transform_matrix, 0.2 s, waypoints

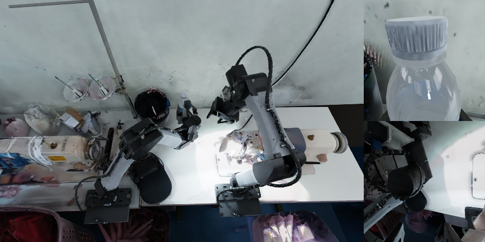R 218 -173 284, 9 43 -90, -22 -87 -44, 48. L 410 -68 123, 99 13 -6, 13 -99 -1, 59. Camera -192 -27 924, 54 -3 -84, -5 -100 0
right matrix: 0.971 -0.222 0.090 0.218 -0.239 -0.870 0.431 -0.173 -0.018 -0.440 -0.898 0.284; gripper: 0.048
left matrix: 0.060 0.134 0.989 0.410 0.002 -0.991 0.134 -0.068 0.998 -0.006 -0.059 0.123; gripper: 0.059

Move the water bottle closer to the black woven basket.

right matrix: 0.970 -0.223 0.096 0.218 -0.243 -0.869 0.431 -0.173 -0.013 -0.442 -0.897 0.285
left matrix: 0.079 0.143 0.987 0.413 -0.014 -0.989 0.144 -0.064 0.997 -0.025 -0.076 0.104; gripper: 0.048
